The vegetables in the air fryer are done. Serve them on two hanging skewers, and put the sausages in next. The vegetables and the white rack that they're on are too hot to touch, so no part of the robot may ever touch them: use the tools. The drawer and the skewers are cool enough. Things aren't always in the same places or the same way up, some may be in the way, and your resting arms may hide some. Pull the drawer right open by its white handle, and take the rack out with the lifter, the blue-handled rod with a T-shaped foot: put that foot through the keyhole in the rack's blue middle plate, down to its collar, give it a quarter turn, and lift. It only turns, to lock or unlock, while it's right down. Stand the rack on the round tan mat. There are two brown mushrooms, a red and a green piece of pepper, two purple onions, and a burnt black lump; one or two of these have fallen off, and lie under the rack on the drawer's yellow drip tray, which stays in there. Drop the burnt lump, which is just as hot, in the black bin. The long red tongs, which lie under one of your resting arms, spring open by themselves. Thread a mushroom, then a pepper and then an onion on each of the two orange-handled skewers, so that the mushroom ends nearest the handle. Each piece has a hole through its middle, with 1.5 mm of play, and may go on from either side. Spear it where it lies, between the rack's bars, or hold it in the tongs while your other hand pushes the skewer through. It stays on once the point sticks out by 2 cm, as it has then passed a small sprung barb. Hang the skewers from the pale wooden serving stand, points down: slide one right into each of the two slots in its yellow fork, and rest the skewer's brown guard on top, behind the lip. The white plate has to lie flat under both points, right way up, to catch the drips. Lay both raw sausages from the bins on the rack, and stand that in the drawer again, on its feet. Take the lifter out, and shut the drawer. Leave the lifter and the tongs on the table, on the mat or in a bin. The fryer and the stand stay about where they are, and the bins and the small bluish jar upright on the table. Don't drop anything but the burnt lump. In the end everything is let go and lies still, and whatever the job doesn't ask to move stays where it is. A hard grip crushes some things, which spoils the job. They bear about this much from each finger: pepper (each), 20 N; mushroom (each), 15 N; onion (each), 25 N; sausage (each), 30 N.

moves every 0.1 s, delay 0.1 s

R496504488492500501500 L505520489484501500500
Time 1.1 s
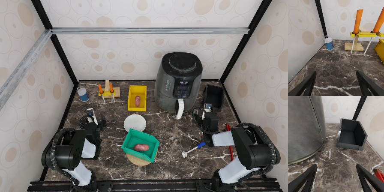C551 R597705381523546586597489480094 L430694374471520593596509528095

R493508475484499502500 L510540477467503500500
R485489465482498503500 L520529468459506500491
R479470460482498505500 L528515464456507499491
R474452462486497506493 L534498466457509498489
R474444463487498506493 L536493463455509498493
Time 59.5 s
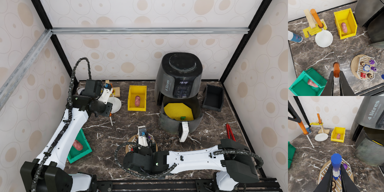C551 R501678334484537591598499518018 L459665364517585550595501467015

R503499502497498503490
R504499504496498504490
R504499505495498504490
R504499505495498504490
R504499505496499504490
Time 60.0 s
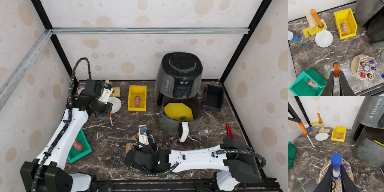C551 R502678335482540590598502519018 L459665364517585550595501467015

R504499505496499504490
R505499506496499504490
R505499506495499504490
R505499507495500504490
R505500506495500504490
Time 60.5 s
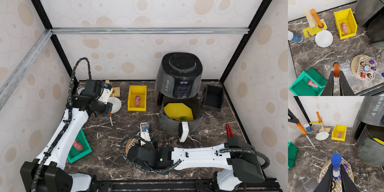C551 R503678337480543588598505520018 L459665364517585550595501467015

R506499507495500504490
R506499507495500505490
R506499507495500505490
R507499507495501505490
R507499507496501505490
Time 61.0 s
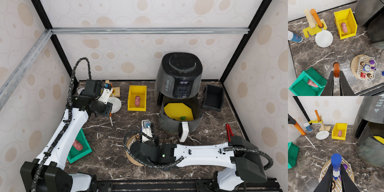C551 R504678338478548585597509521018 L459665364517585550595501467015

R507499507496501505490
R507498506498502504490
R506498505499502503490
R506498504500502502490
R506498504500503502490
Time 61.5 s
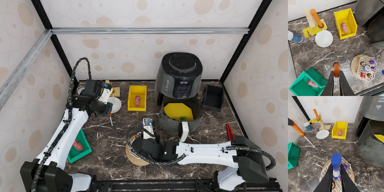C551 R504678339477550583597511520018 L459665364517585550595501467015

R506498503500503502490
R505497501500503502490
R504496500500502502490
R503496499
R503494499
R503492499
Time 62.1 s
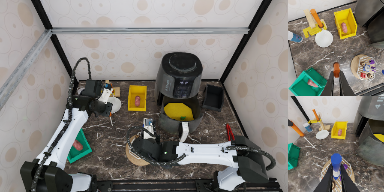C551 R505678339477550584597513519018 L459665364517585550595501467015

R503489499500501500490
R503486499
R502481500
R500475501502501503490
R500475502503502504490
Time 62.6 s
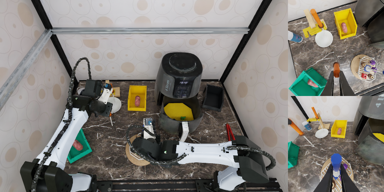C551 R505678338478554581598510520018 L459665364517585550595501467015

R500476503504502505490
R500476503505503506490
R499476504505503506490
R499476504505503506490
R499476504505503506490
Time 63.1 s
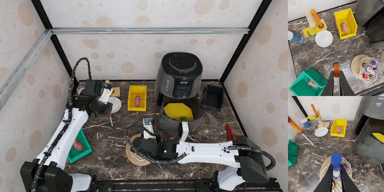C551 R506678338479555581598508520018 L459665364517585550595501467015

R498476504505503507490
R498477505505503507490
R498477505506503508490
R498478505505503508490
R498481505505502507490
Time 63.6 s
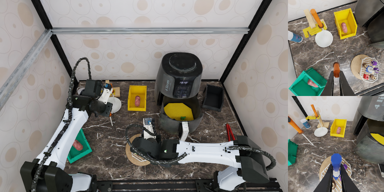C551 R506676338479554581598508520018 L459665364517585550595501467015

R497485505504502506490
R497490504503501505490
R498497502
hold
R501503500
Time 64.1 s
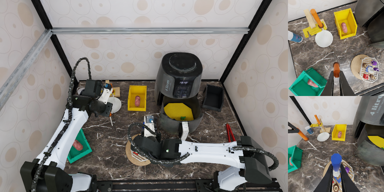C551 R505671339477549584597514518018 L459665364517585550595501467015

R502504499
R502504499
R502504499
R502505499
R501505499
R501505499
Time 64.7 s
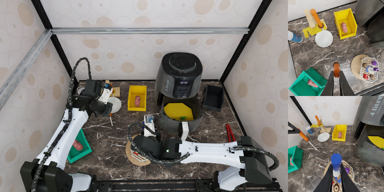C551 R505671339477549584597514519018 L459665364517585550595501467015

R501504499
R501504499
R501503499
R500502499
hold
hold
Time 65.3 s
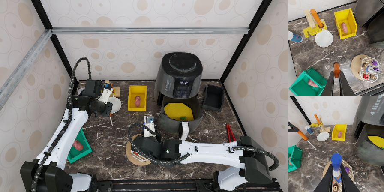C551 R505672339478549584597513519018 L459665364517585550595501467015

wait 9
R503493498497500498490
R506485496495500496490
R518481489488500499490
R530481482481500503490
R554488471470501506490
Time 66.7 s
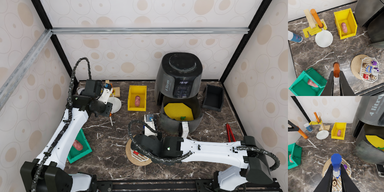C551 R508668336477557579597513519018 L459665364517585550595501467015

R571491465462501509490
R578492459457501510490
R579495454455498511490
R573501453456496510490 L500501499
R567502454456495510490 L500501498
